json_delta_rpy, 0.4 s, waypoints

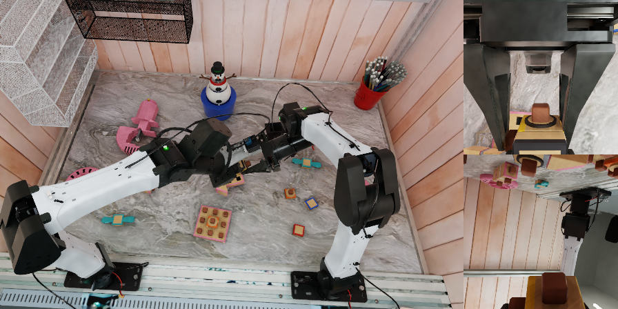R 276 -57 173, -31 89 -34, -91 -38 -16, 42. L 259 -41 200, 37 -57 -74, -91 -39 -16, 31. Camera -91 -30 853, 50 1 -86, 4 -100 2

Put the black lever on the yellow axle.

{"right": {"position": {"x": -0.9, "y": 1.3, "z": 2.2}, "rotation": {"roll": 0.6, "pitch": -0.1, "yaw": 0.0}, "grip": 0.61}, "left": {"position": {"x": 0.9, "y": 2.2, "z": -3.1}, "rotation": {"roll": 0.1, "pitch": 0.1, "yaw": 0.0}, "grip": 0.21}}
